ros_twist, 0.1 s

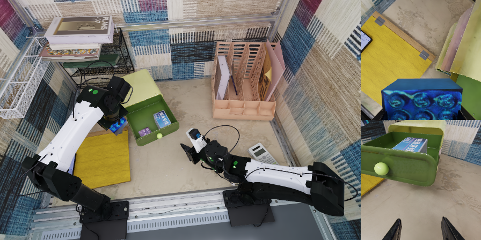R 215 -70 173, 75 58 -32, 61 -79 1, 50. L 310 231 258, 37 29 -88, 68 -73 5, 66. Camera -150 -21 901, 55 -3 -84, -10 -100 -2

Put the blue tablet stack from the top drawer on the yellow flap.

right_twist: {linear: {x: 0.000, y: 0.000, z: 0.000}, angular: {x: 0.00, y: 0.00, z: 0.00}}
right_gripper: {position: 0.050}
left_twist: {linear: {x: -0.034, y: 0.090, z: -0.046}, angular: {x: 0.00, y: 0.07, z: 0.38}}
left_gripper: {position: 0.024}
